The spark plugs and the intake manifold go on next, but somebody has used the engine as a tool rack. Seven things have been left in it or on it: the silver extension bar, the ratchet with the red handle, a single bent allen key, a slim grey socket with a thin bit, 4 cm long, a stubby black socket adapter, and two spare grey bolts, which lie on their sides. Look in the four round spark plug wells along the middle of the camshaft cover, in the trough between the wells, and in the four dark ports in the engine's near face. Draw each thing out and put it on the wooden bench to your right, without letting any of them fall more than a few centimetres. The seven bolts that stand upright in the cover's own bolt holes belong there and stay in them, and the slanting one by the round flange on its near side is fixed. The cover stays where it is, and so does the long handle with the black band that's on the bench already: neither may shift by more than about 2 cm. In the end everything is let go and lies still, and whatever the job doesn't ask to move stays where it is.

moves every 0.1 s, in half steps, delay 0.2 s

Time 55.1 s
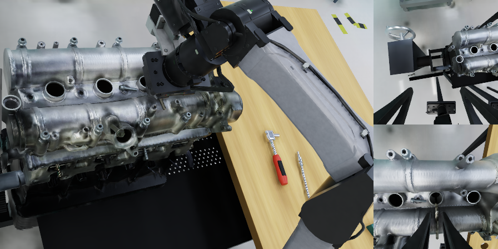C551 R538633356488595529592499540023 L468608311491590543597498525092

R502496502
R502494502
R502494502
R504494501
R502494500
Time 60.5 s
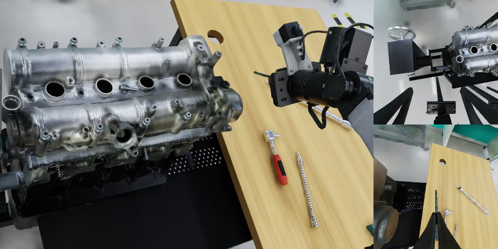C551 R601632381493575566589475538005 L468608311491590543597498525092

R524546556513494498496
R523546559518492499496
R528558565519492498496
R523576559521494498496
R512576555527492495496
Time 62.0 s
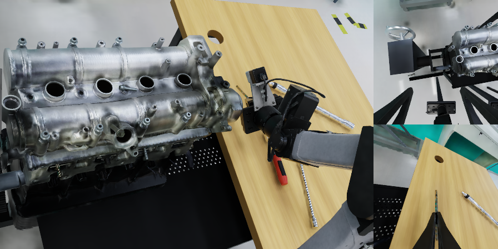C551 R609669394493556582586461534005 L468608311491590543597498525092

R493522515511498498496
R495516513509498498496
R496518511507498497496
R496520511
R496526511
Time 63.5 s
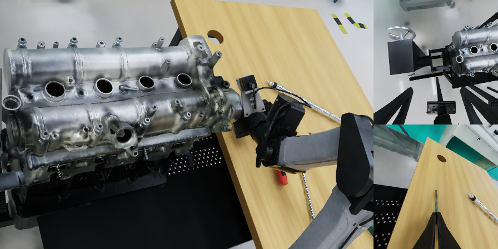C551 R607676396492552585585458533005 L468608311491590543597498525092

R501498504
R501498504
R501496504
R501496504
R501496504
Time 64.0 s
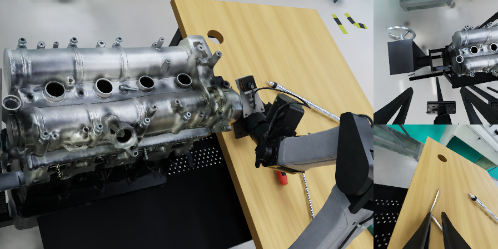C551 R607676396492552585585458533022 L468608311491590543597498525092

R501496504
hold
hold
hold
hold
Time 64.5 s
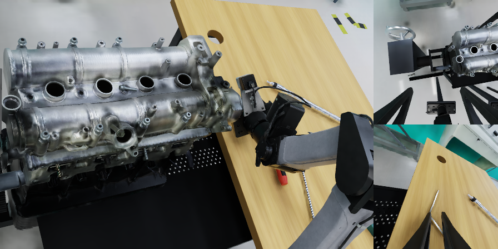C551 R607676397492551586585458533022 L468608311491590543597498525092

R502488490
R501474484
R506440469496496499500
R513406454494492497500
R514378440493482495500
R516382430485474493500
R497404422473466493500
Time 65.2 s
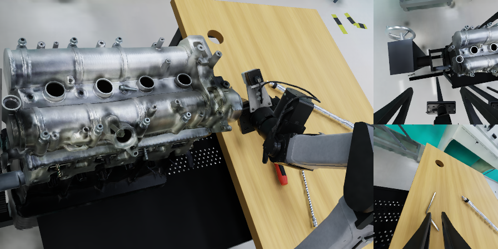C551 R608665395492550586583456534022 L468608311491590543597498525092

R474414424469460494500
R444420420467456494500
R427428413465456493500
R412430410463456493500
R398430407465456493500
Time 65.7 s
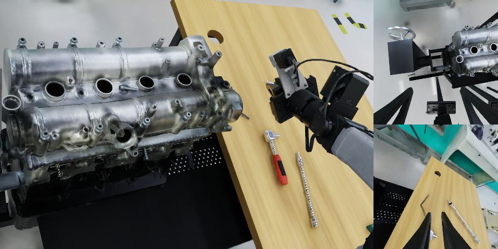C551 R608640387481556581573453550022 L468608311491590543597498525092

R394430406465456493500
R399434403465458491500
R408448407467462492500
R415468412467466492500
R433492424467472492500
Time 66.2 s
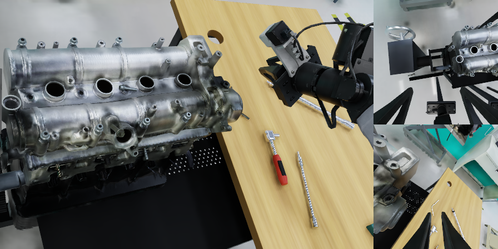C551 R591623380468566568555455570022 L468608311491590543597498525092

R434508432465474489500
R431516438466472487500
R438518443470474488500
R437522447472476488500
R437528449472476486500
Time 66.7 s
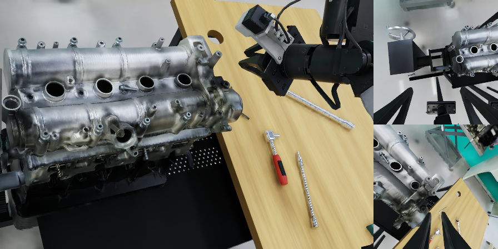C551 R573614371458574552536461585022 L468608311491590543597498525092

R434528453474474487500
R434532453474474487500
R435536455474474487500
R433536454474474485500
R431538454474472485500
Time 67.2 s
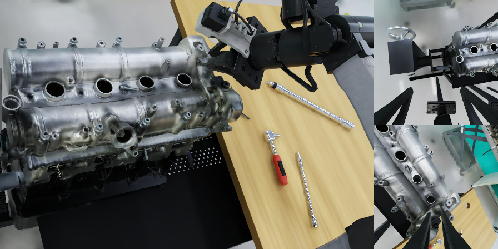C551 R555617366454582534516469594022 L468608311491590543597498525092

R433538454474472485500
R438536453474474485500
R465528459478482488500
R473526458480484488500
R479522459480484488500
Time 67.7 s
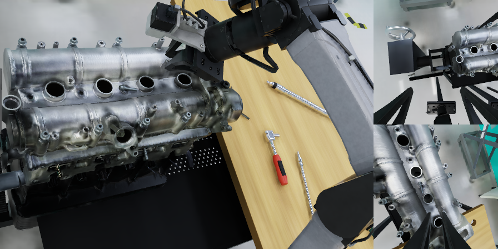C551 R538622363454587519497477597022 L468608311491590543597498525092

R473520462480484490500
R473524460480484490500
R484526458480486490500
R492520460480488490500
R499514463483492493500
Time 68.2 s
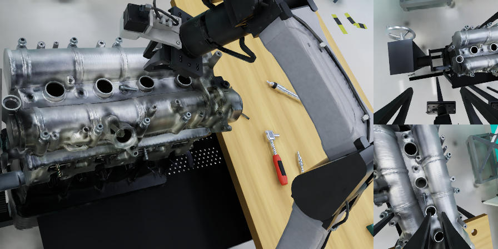C551 R530625362456589512487481597022 L468608311491590543597498525092

R499514465483492493500
R499516463483492493500
R494516466481492492500
R493518464481490492500
R497516465481492492500
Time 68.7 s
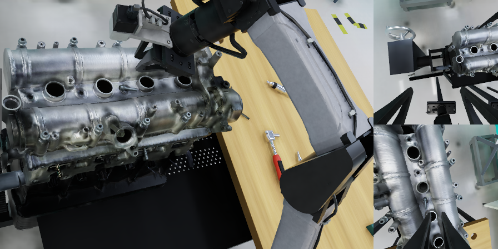C551 R527626361457590509483482597022 L468608311491590543597498525092

R503516462481492492500
R509512463483494495500
R511510465483496495500
R511510465485496495500
R510510467485496495500
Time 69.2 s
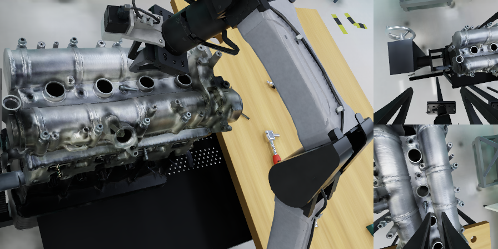C551 R524626361458591507480484597022 L468608311491590543597498525092

R508510471487498495500
R507508477488498498500
R505506485492498498500
R504506491
R503504496
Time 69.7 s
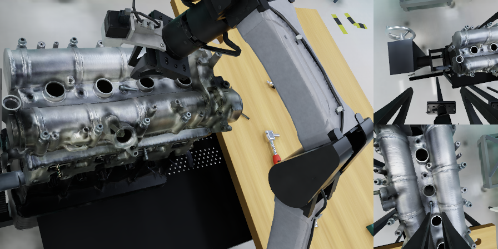C551 R525627358459591501479489597022 L468608311491590543597498525092

R502504498
hold
hold
hold
hold
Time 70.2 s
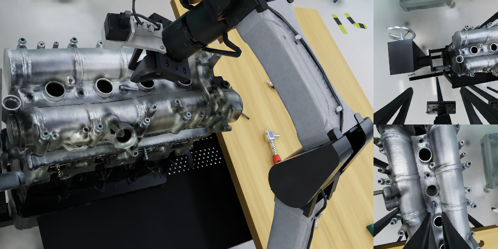C551 R526628357460592499478491597022 L468608311491590543597498525092

hold
R498506500500500498500
R497516495499498494500
R493528493498498491500
R491534492498498491500
R493538497498498489500
R495532505502500492500
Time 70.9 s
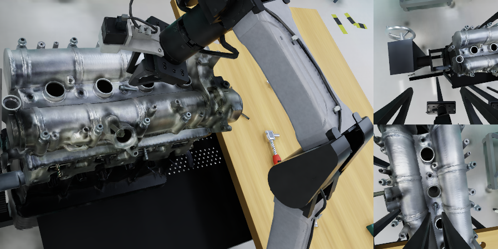C551 R525630355461592497477493597022 L468608311491590543597498525092

R496528509503500493500
R496530511503502494500
R493526515507502497500
R491524517507502497500
R493518517507502497500
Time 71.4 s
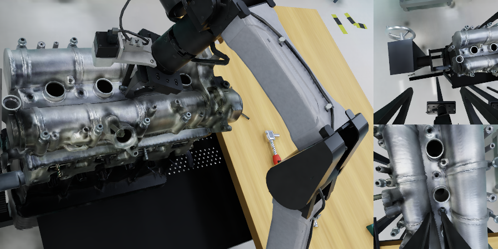C551 R525635353465593493475498597022 L468608311491590543597498525092

R495522513507502497500
R495522513505502497500
R496522511505502495500
R498522510503502494500
R498522510503502494500
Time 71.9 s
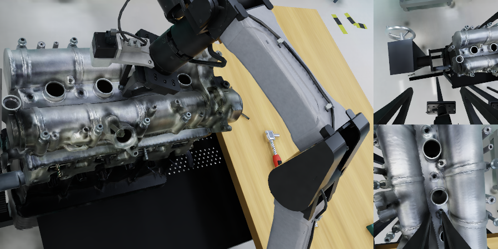C551 R524635353463593494475496597022 L468608311491590543597498525092

R498522508503502494500
R498522508503502494500
R501520504502502492500
R502514500499502494500
R501502506
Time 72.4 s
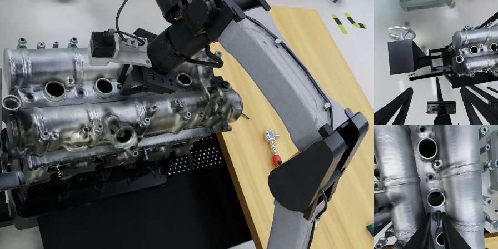C551 R523637355464593496475494597022 L468608311491590543597498525092

R501500506
R501502506
R501500506
R501500506
R501500504
hold
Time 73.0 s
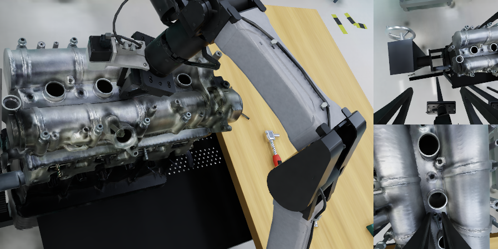C551 R523638354465594496475495597022 L468608311491590543597498525092

hold
hold
R500500502500500500478
R500500502500500500478
R500500500500500500489
R500500498500498500489
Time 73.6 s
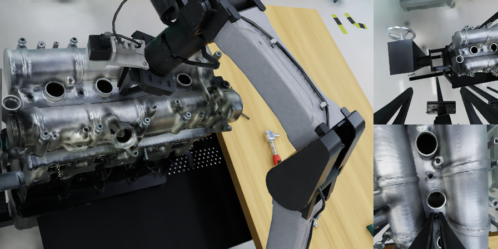C551 R523638355465594497476495597012 L468608311491590543597498525092

R500500498500498500489
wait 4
R500486498502500502490
R500474498503500505490
R500446500509500508490
R500416500514500513490
R510398500516504513490
R525396495512508512490
R556414493507514507490
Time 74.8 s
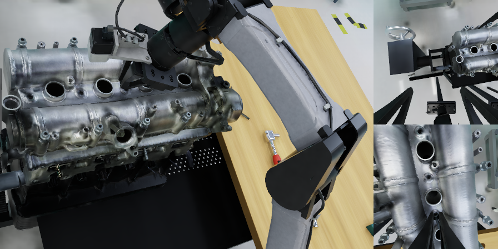C551 R523633356463593500476491597012 L468608311491590543597498525092

R581426491503520505490
R595434494503524505490
R601442495503520505490
R597452494503516505490
R596462496503512505490
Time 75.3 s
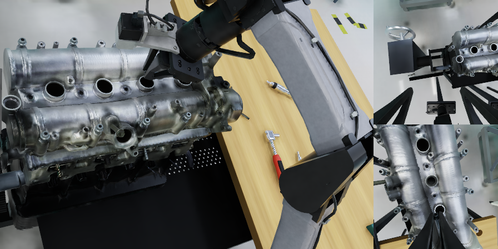C551 R533625357463593504484489598012 L468608311491590543597498525092

R569468491505506505490
R567466491507504507490
R569464489507502507490
R583462494506504509490
R563460492508502510490
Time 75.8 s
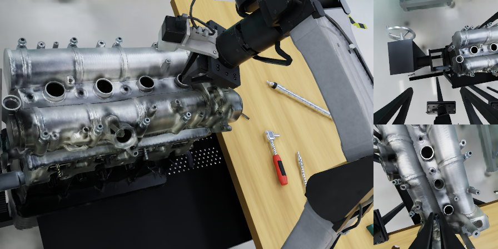C551 R549625359466594506494492600012 L468608311491590543597498525092

R562464487506500509490
R562466484504500509490
R574468484504500509490
R562466484504502509490
R558468483506500509490
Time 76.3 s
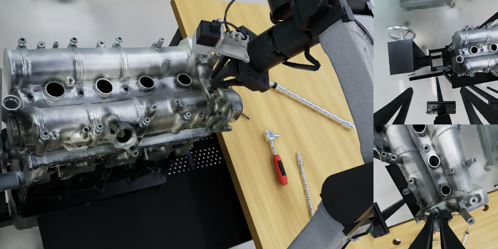C551 R564624362467594508500492600012 L468608311491590543597498525092

R558472483504500509490
R566476484504500509490
R576484494504502509490
R572494498505502507490
R557496499505500507490
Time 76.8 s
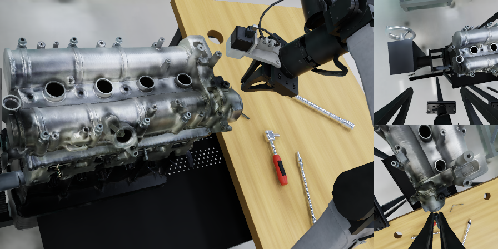C551 R580625365468594509506493600012 L468608311491590543597498525092

R549508508505500507490
R547520519504500509490
R542530524504500509490
R537542540505500507490
R532550547507500507490
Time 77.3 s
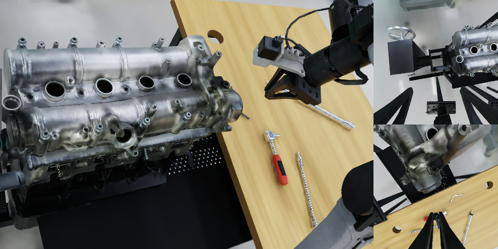C551 R593628366469595510510493599012 L468608311491590543597498525092

R531552553509500508490
R532556555509500508490
R531556559509500506490
R529556561509502506490
R516534544511500506490
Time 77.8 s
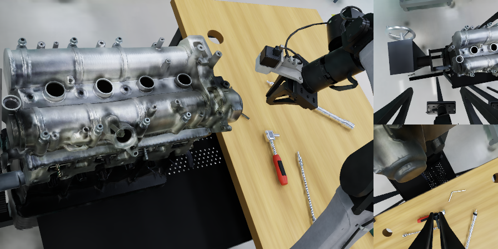C551 R603641375469595508513496599012 L468608311491590543597498525092

R519532547511500506490
R523534549511502506490
R532548557509502506490
R523532549511502506490
R524524554515502505490
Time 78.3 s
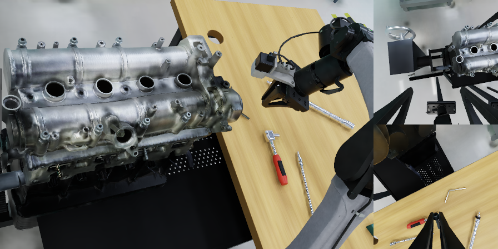C551 R609654382469595507515498599012 L468608311491590543597498525092

R525522558515502505490
R532534565515502505490
R525526552511502504490
R523530547511502504490
R521526549513502505490
